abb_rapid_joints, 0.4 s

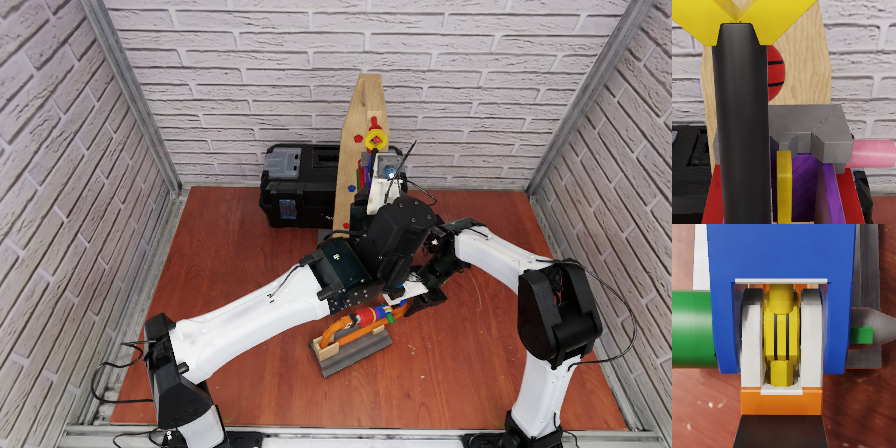R joints 21 111 81 -65 -31 -99, 291 -105 76, -25 47 -85, 89 46 0, 35. L joints -62 97 102 -23 -60 -15, 339 -12 418, 99 -1 -15, -1 -100 0, 42. Camera -116 65 887, 63 -1 -78, 1 -100 1
T_ROB_R: MoveAbsJ [20.6,110.6,81.2,-64.9,-31.2,-99.0], vmax, fine, tool0;
T_ROB_R: g_MoveTo 35.4;
T_ROB_L: MoveAbsJ [-61.6,96.6,102.4,-22.8,-60.2,-14.5], vmax, fine, tool0;
T_ROB_L: g_MoveTo 41.9;

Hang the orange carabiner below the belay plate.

T_ROB_R: MoveAbsJ [21.3,110.5,78.8,-61.6,-31.3,-97.5], vmax, fine, tool0;
T_ROB_R: g_MoveTo 35.8;
T_ROB_L: g_MoveTo 0.0;
